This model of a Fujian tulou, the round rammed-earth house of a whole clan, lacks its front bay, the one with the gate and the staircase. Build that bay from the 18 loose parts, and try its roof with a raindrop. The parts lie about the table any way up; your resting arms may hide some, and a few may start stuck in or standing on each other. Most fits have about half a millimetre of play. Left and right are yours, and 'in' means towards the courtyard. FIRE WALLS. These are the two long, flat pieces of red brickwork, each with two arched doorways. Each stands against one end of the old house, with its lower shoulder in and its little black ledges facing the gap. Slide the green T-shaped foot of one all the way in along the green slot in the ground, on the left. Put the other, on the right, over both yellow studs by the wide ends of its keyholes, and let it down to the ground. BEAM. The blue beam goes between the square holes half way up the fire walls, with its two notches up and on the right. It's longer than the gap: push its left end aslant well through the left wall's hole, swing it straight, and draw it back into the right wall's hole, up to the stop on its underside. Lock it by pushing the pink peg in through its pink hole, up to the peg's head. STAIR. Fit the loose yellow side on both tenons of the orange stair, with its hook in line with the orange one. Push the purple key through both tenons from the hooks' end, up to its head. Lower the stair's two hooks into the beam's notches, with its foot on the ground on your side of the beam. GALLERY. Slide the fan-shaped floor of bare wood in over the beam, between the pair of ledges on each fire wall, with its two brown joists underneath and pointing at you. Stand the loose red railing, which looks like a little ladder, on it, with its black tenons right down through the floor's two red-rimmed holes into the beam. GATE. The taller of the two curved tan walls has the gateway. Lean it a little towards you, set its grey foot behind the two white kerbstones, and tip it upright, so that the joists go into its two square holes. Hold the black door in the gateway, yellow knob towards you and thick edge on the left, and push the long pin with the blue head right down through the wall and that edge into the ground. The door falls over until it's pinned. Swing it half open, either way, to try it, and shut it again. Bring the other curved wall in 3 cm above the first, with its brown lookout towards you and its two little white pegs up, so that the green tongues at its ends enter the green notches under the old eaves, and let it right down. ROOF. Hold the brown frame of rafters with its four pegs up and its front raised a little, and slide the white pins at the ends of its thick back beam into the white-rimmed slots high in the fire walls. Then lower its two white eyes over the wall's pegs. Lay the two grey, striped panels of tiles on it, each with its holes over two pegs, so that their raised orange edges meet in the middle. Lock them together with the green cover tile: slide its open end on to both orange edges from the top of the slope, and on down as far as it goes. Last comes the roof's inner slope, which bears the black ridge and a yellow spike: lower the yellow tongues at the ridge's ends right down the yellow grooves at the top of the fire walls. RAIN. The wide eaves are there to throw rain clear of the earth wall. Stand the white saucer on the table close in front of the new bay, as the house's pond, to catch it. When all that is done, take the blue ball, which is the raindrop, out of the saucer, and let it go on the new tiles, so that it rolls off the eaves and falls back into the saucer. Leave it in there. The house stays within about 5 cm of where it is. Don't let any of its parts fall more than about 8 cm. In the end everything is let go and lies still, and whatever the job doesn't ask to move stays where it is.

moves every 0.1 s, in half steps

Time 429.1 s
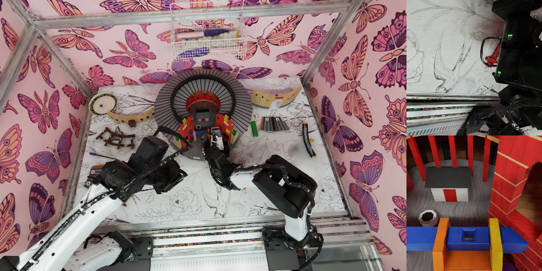C563 R508703350491539592600499510049 L481667297553582519565446553015

R497500501
R497502501
hold
R499500502
R502498501
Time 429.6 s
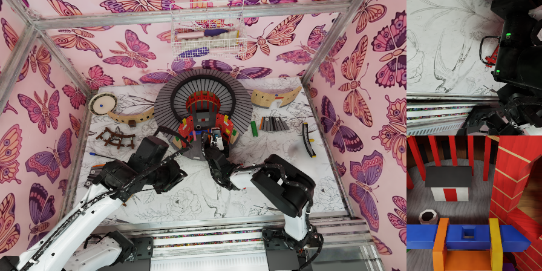C563 R508704350491539592600500510049 L481667297553582519565446553015

hold
R504498501
R504498501
R504498501
R506498500
R506498500
R508498501
R506500500
R506502500
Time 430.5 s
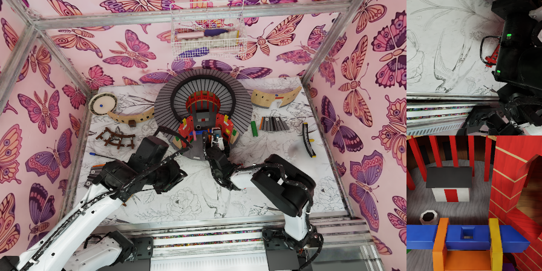C563 R508704351490538592599501511049 L481667297553582519565446553015

R503502499
R499502497
R499504497
R497506497
R498512495500500496490
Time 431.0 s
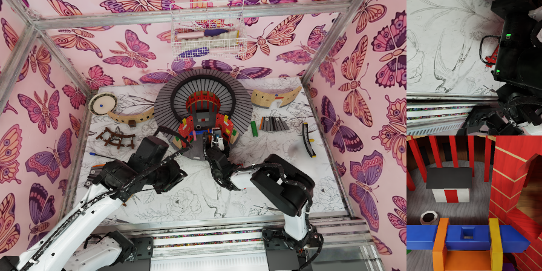C563 R508704351490537592599501510049 L481667297553582519565446553015

R499518491496498494490
R499520491494498493490
R500524489495496492490
R500524489495496492490
R500524489495496492490
R500524489493498491490
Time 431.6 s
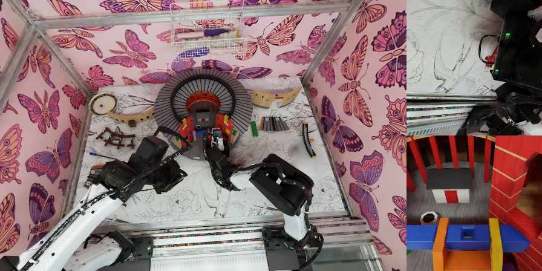C563 R508704351490537592599502510049 L481667297553582519565446553015

R500524489493498491490
R501516492494498493490
R501508496498500495490
R503506499
R503504499499500497490
R503504499
R503504499
R503504499
R503504499
R503504499
R503504499
hold
R501504498
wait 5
R501504498499502497514
R501504498499500497509
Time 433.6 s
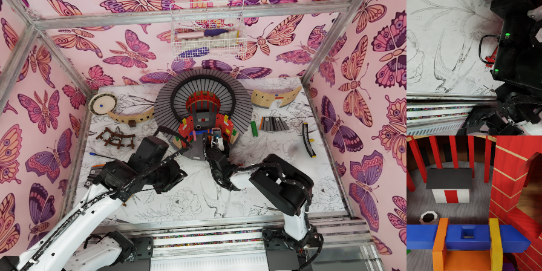C563 R508705351490537592599501510054 L481667297553582519565446553015

R502502501499502497508
R499494502
R497488503
R497486503
R498486506
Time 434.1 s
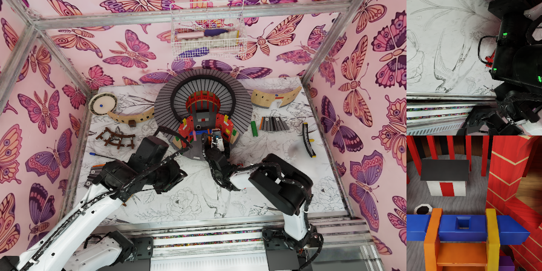C563 R509706350492539592600499510058 L481667297553582519565446553015

R498488506
R496484494502500505500
R496482482502498505500
R500480472
R503478465
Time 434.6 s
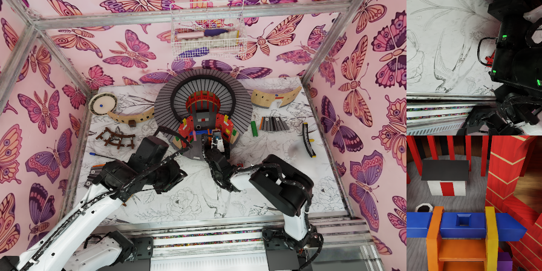C563 R509705349492538592600498510058 L481667297553582519565446553015

R502478471502500505500
R503480475
R504482478
R505484474
R505484474
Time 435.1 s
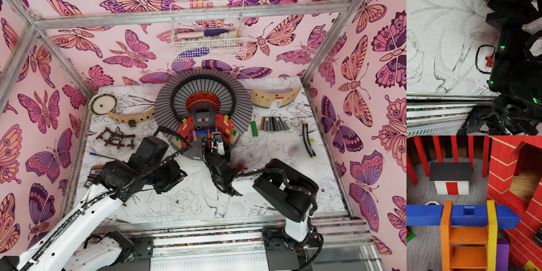C563 R509703345491537592600499510058 L481667297553582519565446553015

R505486474501498503500
R505488474
R506490479
R503488486
R504488491
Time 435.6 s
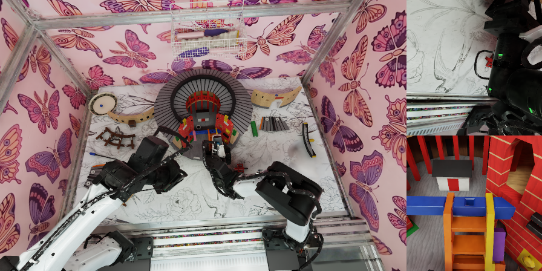C563 R509702342491537592599499511058 L481667297553582519565446553015

R503490493
R501490492
R500490494
R500494496
hold
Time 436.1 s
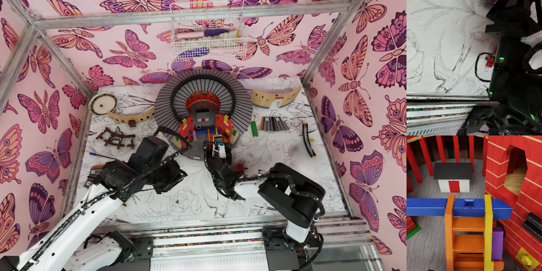C563 R509701341490537592599500511058 L481667297553582519565446553015

hold
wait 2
L489508494499512504500
L480516486495526507500
L467526485494536511500
L462532482491544512500
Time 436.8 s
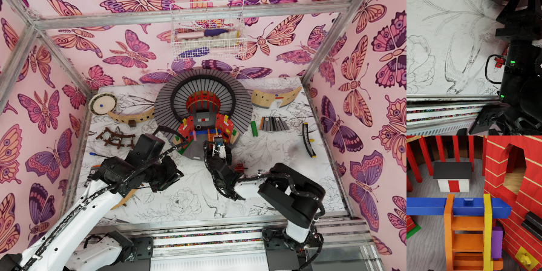C563 R510701341490537592599500511058 L477670298551585513571449549015

L459530485491548512521
L456526486491552512521
L457520488492554510512
L456518488491554507500
L453520489490556509500
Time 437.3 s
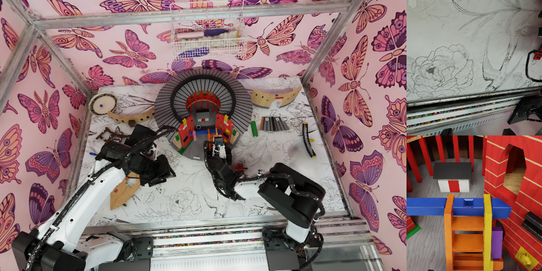C563 R510701341490537592599500511058 L467678299544590496586459532036

L449522487489556511500
L447524489489558511500
L440526490489558513500
L436528493486558514500
L434528493485558516500
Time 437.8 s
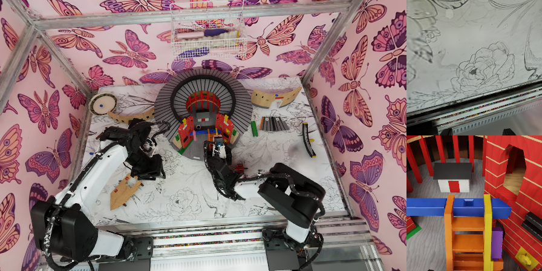C563 R510701341490537592599500511058 L456685301533592478594468508036

L434528493485558516500
L433526492485558516500
L433526492483556517500
L430526493483556517500
L430526493483556517500
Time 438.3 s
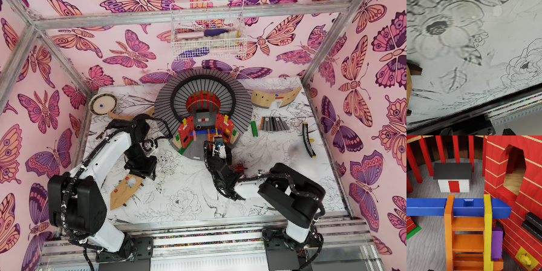C563 R510701341490537592599500511058 L444694302514592464595478480036

L429524495481556516500
L433522496481554516500
L440518495482548515500
L452510493482538513500
L459506491484532509500
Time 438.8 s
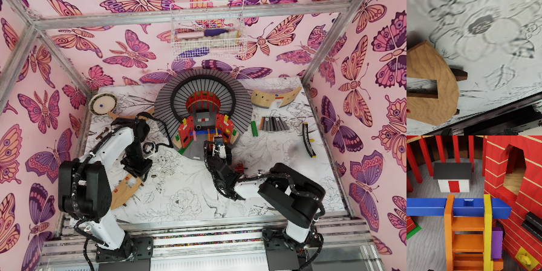C563 R510701341490537592599500511058 L434700304495590457589484457036

L465506491485526507500
L471506491485522507500
L478504492485518505500
L480502490487516506500
L481502493488514504500
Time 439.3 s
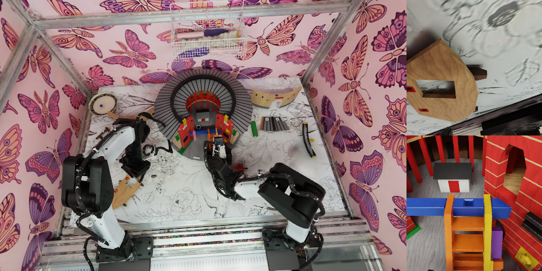C563 R510701341490537592599500511058 L430703304487588455584485448036

L481504493488514504500
L480506490488514504500
L485502490488512504500
L489498489489508502500
L494496487489506502500
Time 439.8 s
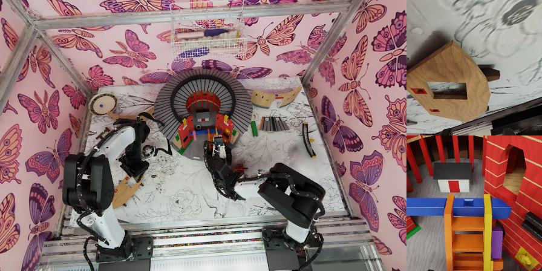C563 R510701341490537592599500511058 L427704304483587455581486444036

L494496487489504502500
L496496488489504500500
L497496486489504500500
L499494487489502500500
L498492489491502501500
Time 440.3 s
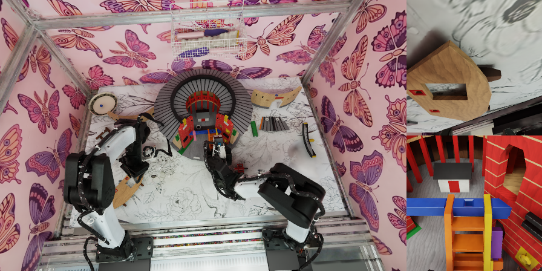C563 R510701341490537592599500511058 L427705304482586452581485443036

L499492491494500500500
L500494496
L499496497
hold
hold
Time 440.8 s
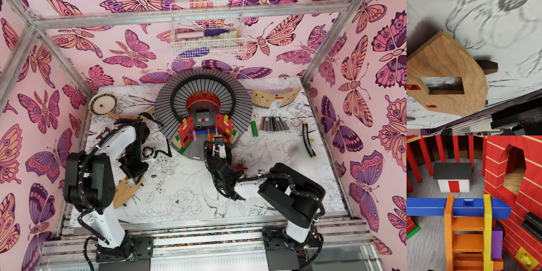C563 R510701341490537592599500511058 L427704302482585450580483443036

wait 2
L500514500504502500500
L498528499508502501500
L495540492508502501500
L490546486506500500500
L492540488506500500500
L491536490508500501500
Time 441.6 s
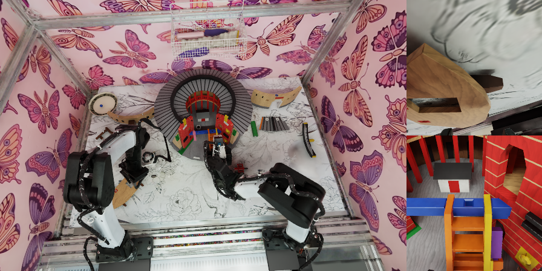C563 R510701341490537592599500511058 L426710299482584449581483443036

L494530493508502501500
L495526492506502500500
L495520496506500500500
L495516496506500500500
L497514497
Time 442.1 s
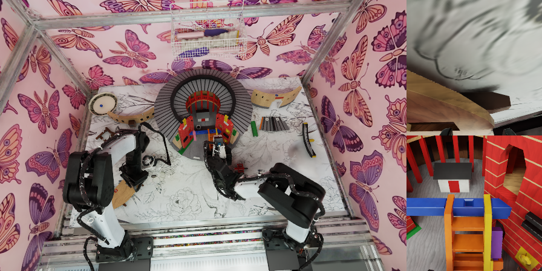C563 R510701341490537592599500511058 L425713297482584449581483443036

L497512497
L498508499
L497506501
L497504501
L498504499
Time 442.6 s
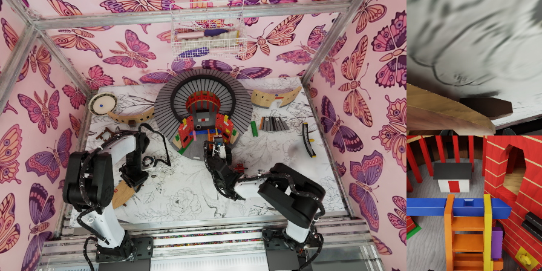C563 R510701341490537592599500511058 L425714296482584449581483443036

L498504499
hold
L499500504504500500464
L499500504502500501464
L501500503502500501477
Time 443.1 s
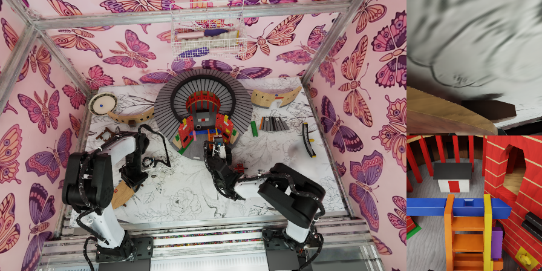C563 R510701341490537592599500511058 L424714296482585450580484443024

L501500503502500501477
L501500503502500501477
L500488500
L501476498498500499490
L501460498
L500448496
L501436496496500500490
L500430496
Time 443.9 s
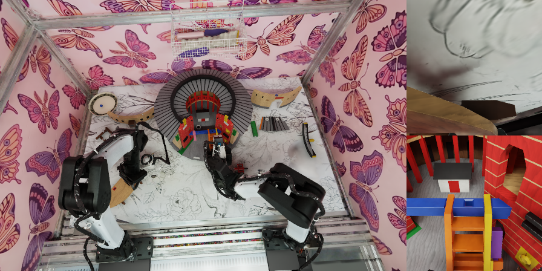C563 R510701341490537592599500511058 L424709298482587453580486442024

L499446491
L500464487493500502490
L499480485491500501490
L500484487491500501490
L500484489493500502490
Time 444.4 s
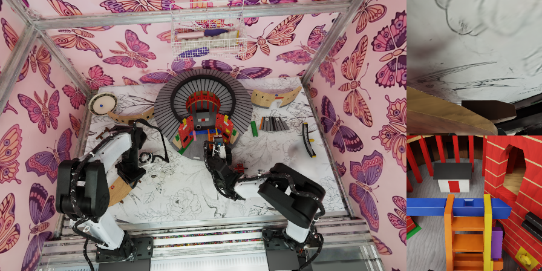C563 R510701341490537592599500511058 L424705298482586453580486442024

L500486489494500500490
L500488494
L501490496
L502494501
hold
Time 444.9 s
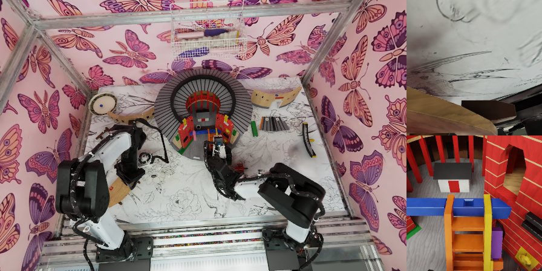C563 R510701341490537592599500511058 L424703297482585451580484443024

hold
hold
hold
R502484484504502506500 L529488502507498492490
R505468470508504512500 L555476506513496482490
R507446447512504519500 L588458511521496472490
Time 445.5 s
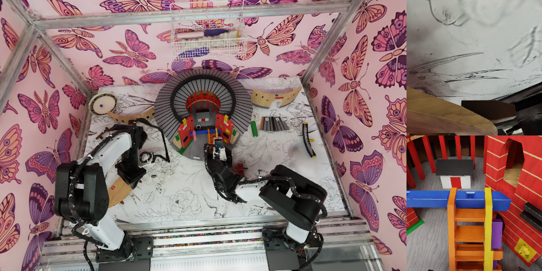C563 R510700338489536593599501512058 L428701297485588455579484442024

R508424439518506526500 L610446515529496464490
R507418436517506528471 L609448517527498463490
R510424440517508528471 L603454517522498463490
R511438447514508525485 L587464518517498466490
R513446447514508520500 L587468520517500466490
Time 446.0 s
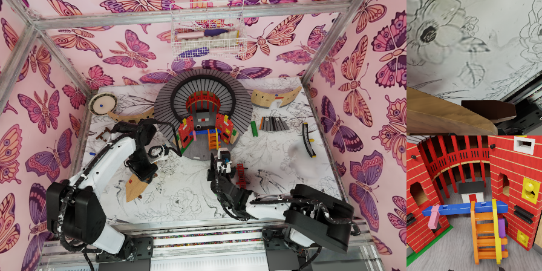C563 R509686324483524595598515514030 L445690300502595470574478436024

R511448447512508519500 L590468523518502464490
R512448451510506519500 L589468529520504465490
R511450455510504519500 L595468538520504463490
R510458457510504514500 L597468543523506462490
R505466457508502512500 L598468545523506462490
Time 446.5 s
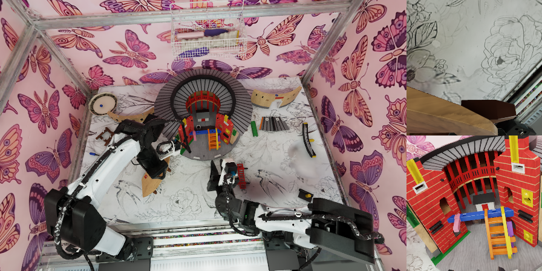C563 R508677313479515596595524517030 L460684303518596478566472431024

R504466461507502511500 L602468547524508460490
R505464463506502513500 L603466549522508457490
R506466466506502513500 L599468548522508459490
R508482479504504508500 L603468551522508457490
R509494493501504503500 L607468551521510456490
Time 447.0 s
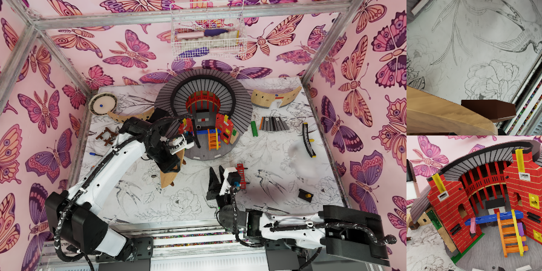C563 R507670306476510596593531520030 L475677308536592487556468424024

R510500502 L606470553520510458490
R508500501 L608470553520512458490
R508500501 L610472554518512458490
R508502501 L605474550518512458490
R506504502 L598474545517512461490
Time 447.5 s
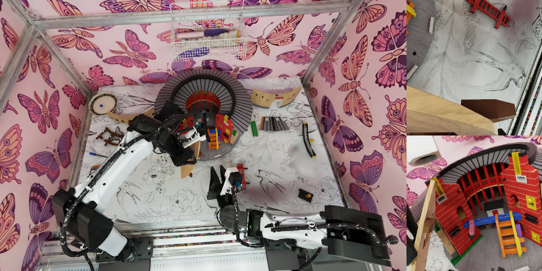C563 R508670306477510597593532519030 L490671313552585492544465417024

R504506501 L589476542515510465490
R502504501 L581478539514510469490
L570484535512508473490
L561488531511508476490
L555490529510506478490
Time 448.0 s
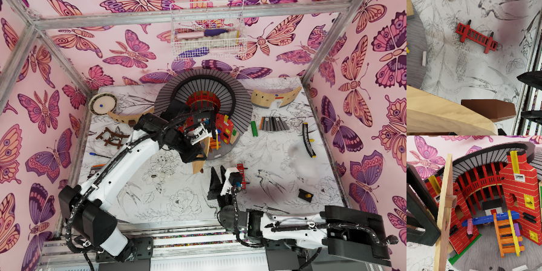C563 R508670306477510597593531519030 L498667316561579493536465414024

L553490529510506478490
L551490528510506480490
L551490528510506480490
L551490528510506480490
L548492526508506479490
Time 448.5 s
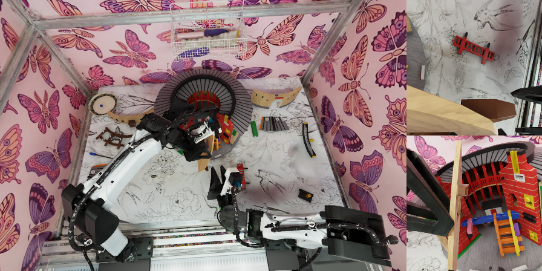C563 R508670306477510597593531519030 L502666317564577494533465412024

L542494524506506483490
L538496525508504484490
L535498522507504486490
L533500521507504488490
L532500518505504487490
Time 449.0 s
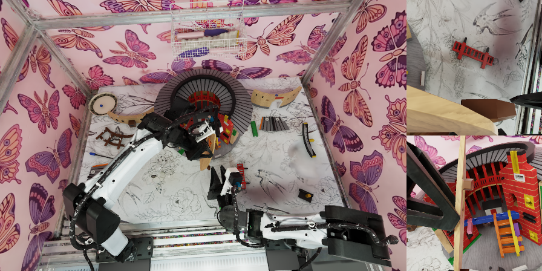C563 R508670306477510597593531519030 L503665317565575494532465412024

L532500518505504487490
L527498519506504489490
L520496516505502491490
L512492513507500494490
L507492509506500496490
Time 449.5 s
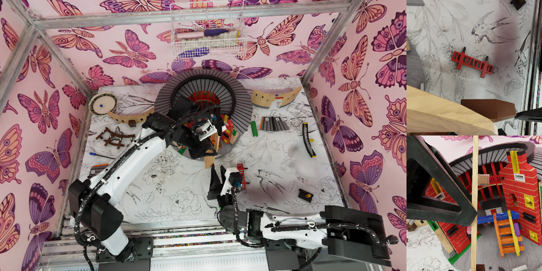C563 R508670306477510597593531519030 L507666319569572494529465411024

L502496505
hold
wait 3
R497498507501500503500
R497496514502498505500
R495498519502496505500
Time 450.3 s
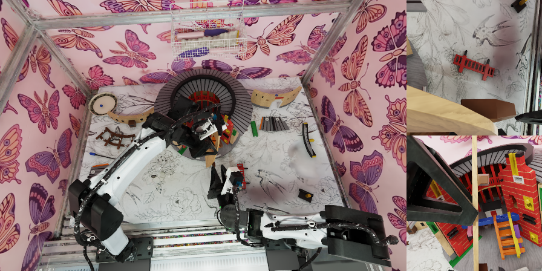C563 R509670307478509597593533518030 L507665320569572495529466411024

R492504521503494503500
R483506528503492499500
R479506533503492499500
R479502526503492499500
R476498523502492501500
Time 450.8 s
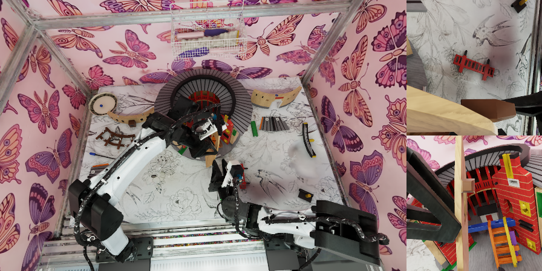C563 R510672313479509597593532517030 L507665320569572495529466411024

R474492522501492503500
R476492523501494503500
R475492521501494503500
R476494519502494501500
R477494517502494501500
